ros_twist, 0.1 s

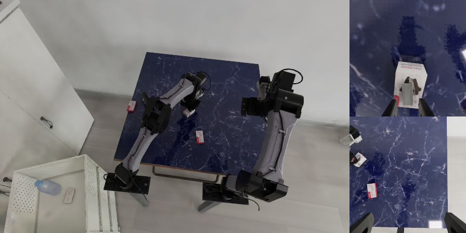R 274 -282 311, 48 -2 -88, -2 -100 1, 92. L 422 -32 50, 5 -3 -100, -59 -81 0, 28. Camera -174 11 947, 51 3 -86, 9 -100 2

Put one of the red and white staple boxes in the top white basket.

right_twist: {linear: {x: -0.081, y: -0.153, z: -0.006}, angular: {x: 0.01, y: 0.02, z: -0.66}}
right_gripper: {position: 0.092}
left_twist: {linear: {x: 0.001, y: -0.026, z: 0.196}, angular: {x: -0.16, y: -0.23, z: 0.28}}
left_gripper: {position: 0.029}
